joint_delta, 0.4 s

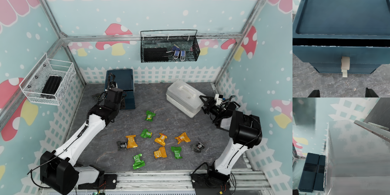R joints -22 112 46 57 -58 67, 456 -335 129, 80 59 -10, 8 -27 -96, 90. L joints -25 76 67 -30 -24 -17, 381 212 243, 81 9 -59, 10 -99 -1, 47. Camera -119 45 883, 63 0 -78, -1 -100 0

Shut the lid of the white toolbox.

R419462461475428515501 L500500500500500500499
